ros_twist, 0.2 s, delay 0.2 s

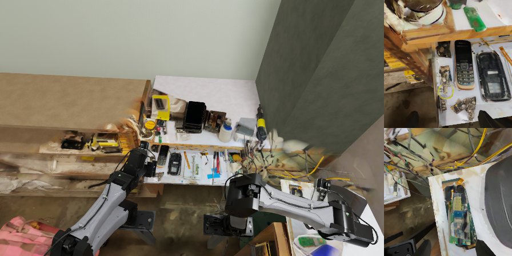R 53 -451 253, 57 -16 -80, -30 -95 -2, 50. L 229 164 131, 66 -7 -75, -11 -99 0, 70. Camera -174 -40 1029, 56 1 -83, 6 -100 3

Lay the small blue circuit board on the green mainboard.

right_twist: {linear: {x: 0.002, y: -0.001, z: -0.002}, angular: {x: 0.00, y: 0.00, z: 0.00}}
right_gripper: {position: 0.050}
left_twist: {linear: {x: 0.000, y: 0.000, z: 0.000}, angular: {x: 0.00, y: 0.00, z: 0.00}}
left_gripper: {position: 0.070}
